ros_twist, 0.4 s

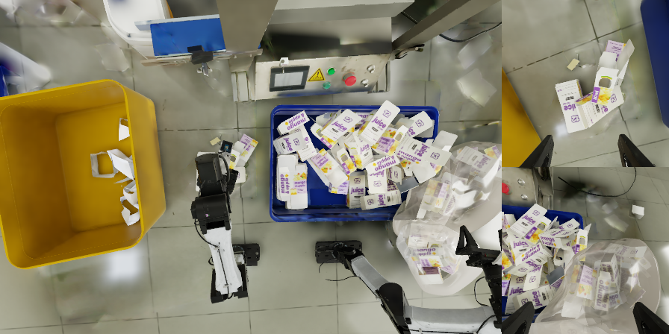R 218 -459 415, 75 -18 -64, -6 -98 20, 95. L 383 270 256, 26 -2 -97, -29 -95 -6, 63. Camera 476 221 1063, -11 -6 -99, 0 -100 6

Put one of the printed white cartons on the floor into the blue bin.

right_twist: {linear: {x: 0.000, y: 0.000, z: 0.000}, angular: {x: 0.00, y: 0.00, z: 0.00}}
right_gripper: {position: 0.095}
left_twist: {linear: {x: 0.005, y: -0.024, z: -0.050}, angular: {x: -0.06, y: 0.14, z: -0.14}}
left_gripper: {position: 0.064}
